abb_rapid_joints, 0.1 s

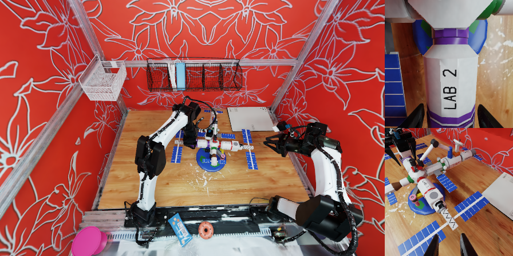R joints -25 65 64 -65 -55 -62, 262 -275 262, 57 65 -51, 75 -66 -1, 26. L joints -29 117 111 -80 12 67, 335 70 156, -3 -22 -97, -99 12 0, 64. Camera -148 96 863, 64 -2 -77, -3 -100 1
T_ROB_R: MoveAbsJ [-24.9,65.3,64.2,-65.2,-55.3,-62.1], vmax, fine, tool0;
T_ROB_R: g_MoveTo 26.5;
T_ROB_L: MoveAbsJ [-29.5,116.6,110.7,-79.5,12.1,66.7], vmax, fine, tool0;
T_ROB_L: g_MoveTo 63.6;

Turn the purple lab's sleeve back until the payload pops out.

T_ROB_R: g_MoveTo 26.4;
T_ROB_L: MoveAbsJ [-31.0,108.6,99.9,-69.0,9.1,65.5], vmax, fine, tool0;
T_ROB_L: g_MoveTo 64.0;
